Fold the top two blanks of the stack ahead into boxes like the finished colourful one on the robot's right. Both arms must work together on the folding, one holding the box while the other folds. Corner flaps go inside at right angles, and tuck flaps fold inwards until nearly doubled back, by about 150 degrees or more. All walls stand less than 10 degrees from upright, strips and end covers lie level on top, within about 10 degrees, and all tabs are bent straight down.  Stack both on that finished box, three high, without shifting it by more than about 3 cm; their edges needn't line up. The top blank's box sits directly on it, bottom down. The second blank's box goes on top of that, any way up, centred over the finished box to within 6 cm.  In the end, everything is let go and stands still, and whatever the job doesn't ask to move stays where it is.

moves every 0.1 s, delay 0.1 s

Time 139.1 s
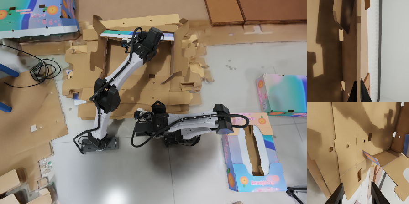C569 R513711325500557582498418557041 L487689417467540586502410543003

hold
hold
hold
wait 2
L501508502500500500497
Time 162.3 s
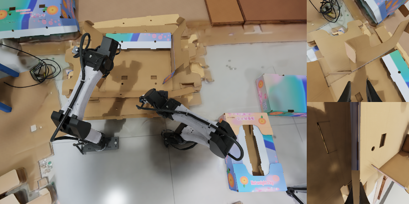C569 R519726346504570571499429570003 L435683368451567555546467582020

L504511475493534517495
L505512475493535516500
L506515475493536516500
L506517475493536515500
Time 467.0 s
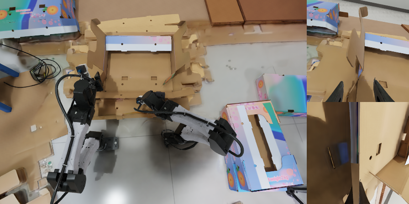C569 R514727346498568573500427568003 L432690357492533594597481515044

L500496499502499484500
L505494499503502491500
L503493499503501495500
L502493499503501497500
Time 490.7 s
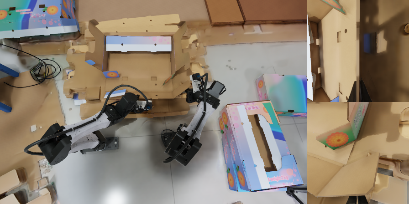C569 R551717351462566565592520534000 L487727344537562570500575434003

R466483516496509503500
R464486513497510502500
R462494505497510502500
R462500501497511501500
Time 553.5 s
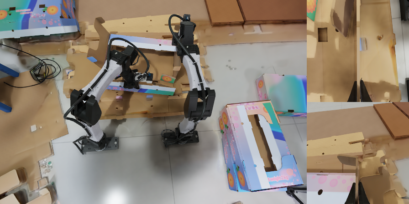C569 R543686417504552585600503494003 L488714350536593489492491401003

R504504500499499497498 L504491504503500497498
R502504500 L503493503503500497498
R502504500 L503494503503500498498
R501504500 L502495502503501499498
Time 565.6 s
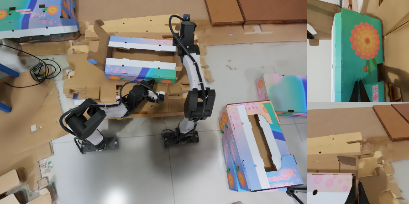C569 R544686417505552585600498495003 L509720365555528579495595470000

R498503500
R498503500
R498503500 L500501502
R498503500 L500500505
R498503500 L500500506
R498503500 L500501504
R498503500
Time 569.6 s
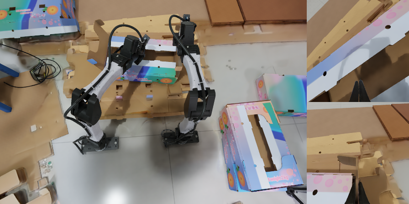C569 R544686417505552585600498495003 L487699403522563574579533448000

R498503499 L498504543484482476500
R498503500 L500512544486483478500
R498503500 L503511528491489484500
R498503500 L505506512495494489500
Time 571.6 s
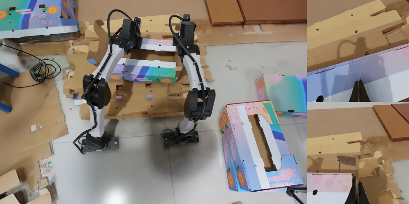C569 R544686417505552585600498495003 L485703420525570567594500466000

R498503500 L498513495
R498503500 L498511495
R498503500 L498511493
R498503500 L498506492
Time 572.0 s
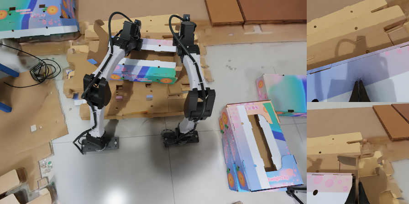C569 R544686417505552585600498495003 L485707420524571566594500466000

R498503500 L497501492
R498503500 L497498491
R498503500 L497494492
R498503500 L497491493
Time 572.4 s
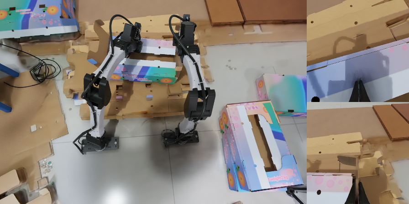C569 R544686417505552585600498495003 L485711419524572565594500466000

R498503500 L497490494
R498503500 L497490495
R498503500 L497491495
R498503500 L497491495
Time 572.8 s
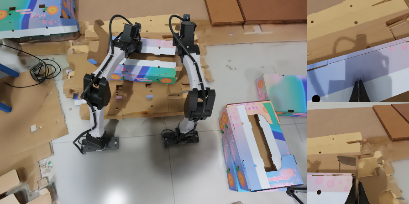C569 R544686417505552585600498495003 L485710419524572565594500466000

R498503500 L498491496
R498503500 L499494498
R498503500
R498503500 L499503500
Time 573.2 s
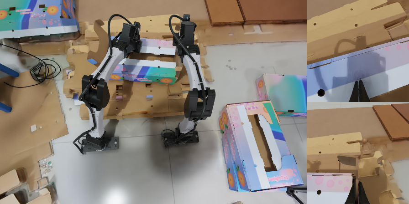C569 R544686417505552585600498495003 L484707418524571566594500466000

R498503500 L499503500
R498503500 L499502500
R498503500
R498503500
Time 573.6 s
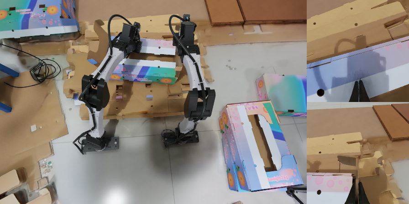C569 R544686417505552585600498495003 L484708418524571566594500466000

R498503500
R498503500
R498503499 L501493498501506505514
R498503500 L501486496503512510508
R498503500 L502482496504517514513
R498503500 L504475500508520515507
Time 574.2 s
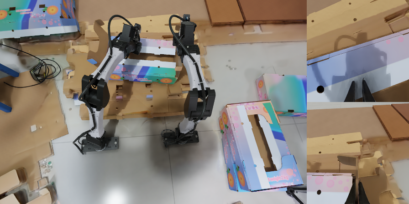C569 R544686417505552585600498495003 L483709416523574563592504461010

R498503500 L507478500508522516517
R498503500 L508484498507523517512
R498503500 L510487498507524517518
R498503499 L512491499506524518513
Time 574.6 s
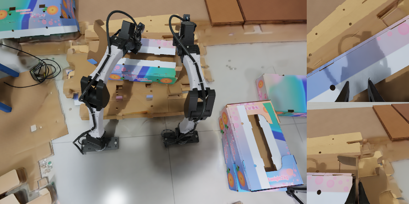C569 R544686417505552585600498495003 L483703415523574563581520446030

R498503500 L512494499505524518518
R498503500 L513498500505524518513
R498503499 L512506501504524519518
R498503499 L512513501503523519513
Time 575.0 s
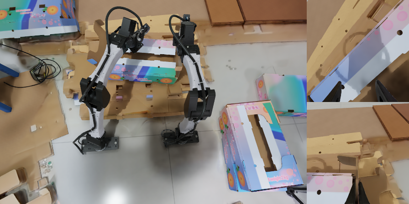C569 R544686417505552585600498495003 L485697413525574562563536432053

R498503500 L512514502503523519517
R498503500 L512514502503523520512
R498503499 L511514503503523520516
R498503500 L511515504503523520511
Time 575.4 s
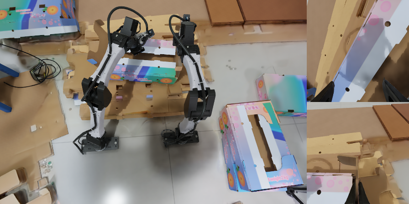C569 R544686417505552585600498495003 L487697411525576560540548422076

R498503499 L510519507503522520512
R498503500 L510522508503522520508
R498503500 L508522508502516515500
R498503499 L506521507501512512500
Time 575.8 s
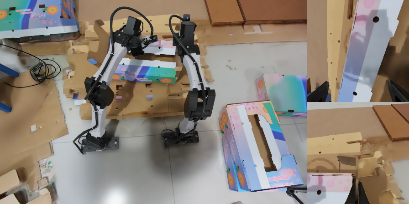C569 R544686417505552585600498495003 L489699412523578558515556419090

R498503499 L505520508500509509500
R498503500 L506522509500508508500
R498503500 L507524509499508508500
R498503500 L507524509499508508500
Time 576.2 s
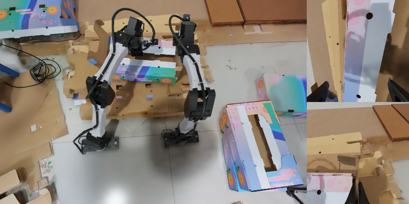C569 R544686417505552585600498495003 L490701413522579558504558419090

R498503499 L507521509500507507500
R498503500 L506518507499505505500
R498503500 L505515506499503503500
R498503500 L505515505499502502500
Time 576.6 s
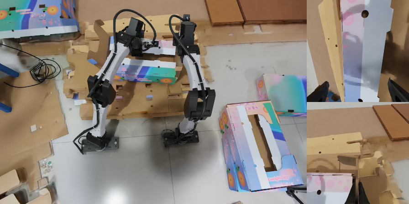C569 R544686417505552585600498495003 L490703414522579557497559419090

R498503500 L505515505498502502500
R498503499 L504516504498502502500
R498503500 L504515503498502502500
R498503499 L503509501
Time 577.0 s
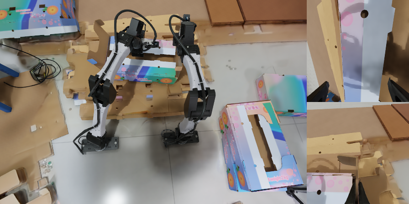C569 R544686417505552585600498495003 L491705415521580556495558419090

R498503500 L502503501
R498503500
R498503500
R498503500 L500498501
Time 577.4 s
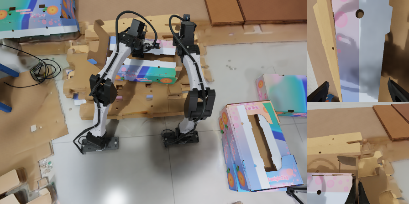C569 R544686417505552585600498495003 L491707415521581555494558418090

R498503499 L500498501
R498503499
R498503499
R498503499
R498503500
R498503500
R498503499 L501504504
R498503499 L503509507502500500500
R498503500 L504514510
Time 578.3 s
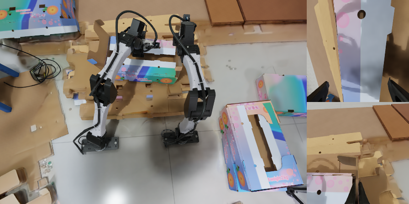C569 R544686417505552585600498495003 L492706416522579557494559420090

R498503499 L503521507501500501500
R498503499 L500520503502500502500
R498503500 L498516498504499502500
R498503500 L496505493504499503500
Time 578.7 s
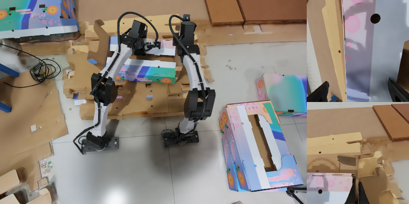C569 R544686417505552585600498495003 L494711421523575562495564424090

R498503499 L495488489505500502500
R498503499 L496472490508500500500
R498503499 L496470490508500499500
R498503499 L496475489506499500500
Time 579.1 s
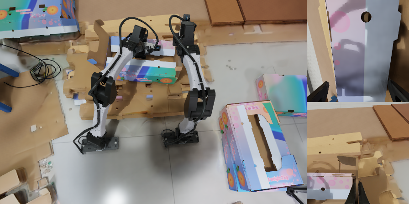C569 R544686417505552585600498495003 L494714421522573564494567426090

R498503499 L496480489505499501500
R498503499 L496481489506499501500
R498503499 L496480489506500500500
R498503499 L495478489506500500500
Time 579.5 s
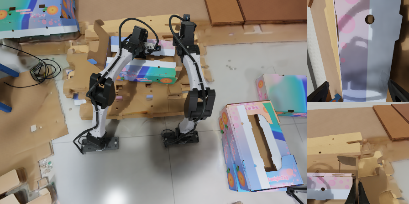C569 R544686417505552585600498495003 L494712420522570568494570429090

R498503499 L495477489507500500500
R498503499 L495478489507499500500
R498503499 L495480489506499500500
R498503500 L496480489506499500500
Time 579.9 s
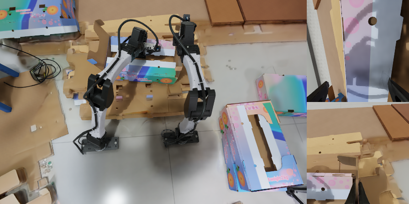C569 R544686417505552585600498495003 L494709419524566571494574433090

R498503499 L495480489506499500500
R498503499 L495480489506499501500
R498503500 L495480489506499501500
R498503499 L495480489506499500500
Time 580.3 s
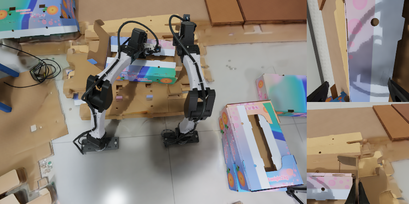C569 R544686417505552585600498495003 L494708419524563574495577437090

R498503499 L495480489506500500500
R498503499 L495482490505500500500
R498503499 L495484490503499500500
R498503500 L495486490
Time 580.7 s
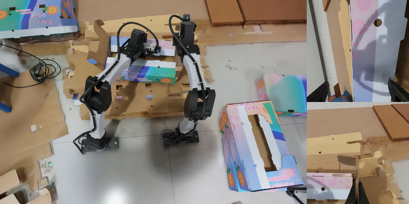C569 R544686417505552585600498495003 L494706418524559577494580440090

R498503499 L495487491
R498503499 L495487491
R498503500 L495486491
R498503499 L497487492
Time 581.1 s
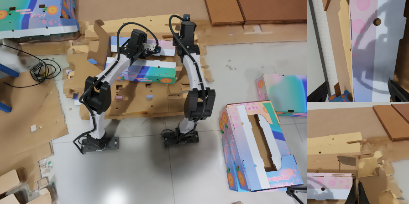C569 R545686417505552585600498495003 L494705418524559577494580440090

R498503499 L498491495
R498503499 L499499497
R498503499 L499505499
R498503500 L499505500
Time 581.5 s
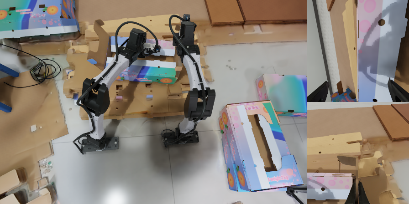C569 R545686417505552585600498495003 L493701416524557579495582442090

R498503500 L500503500
R498503499 L500502501
R498503499
R498503499 L500502501
R498503499
R498503499
R498503499
R498503499
R498503499
R498503499
R498503499
R498503500 L499500497496501500479
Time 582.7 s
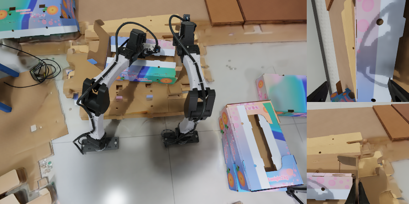C569 R545686417505552585600498495003 L493702416523558578495581442090

R498503499 L498498494492502499479
R498503499 L499490494490502497468
R498503499 L503483496491503494478
R498503499 L500488496489503493469
